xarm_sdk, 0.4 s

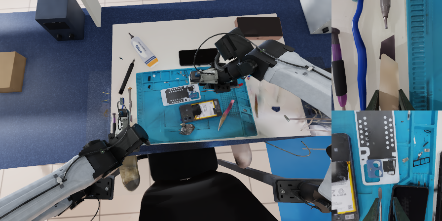R 386 -49 53, 4 38 -92, 99 11 9, 20. L 193 245 9, 36 1 -93, 4 -100 0, 27. Camera 160 100 608, 22 1 -98, 1 -100 -1
right.set_servo_cartesian([386.3, -48.5, 53.5, 174.6, -22.1, 98.4])
right.set_gripper_position(187)
left.set_servo_cartesian([192.7, 245.0, 9.2, -180.0, -21.2, 2.1])
left.set_gripper_position(248)

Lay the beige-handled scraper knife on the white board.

right.set_servo_cartesian([384.4, -48.4, 53.3, 175.3, -21.8, 98.2])
right.set_gripper_position(180)
left.set_servo_cartesian([193.3, 241.2, 7.3, -180.8, -20.0, 2.2])
left.set_gripper_position(0)
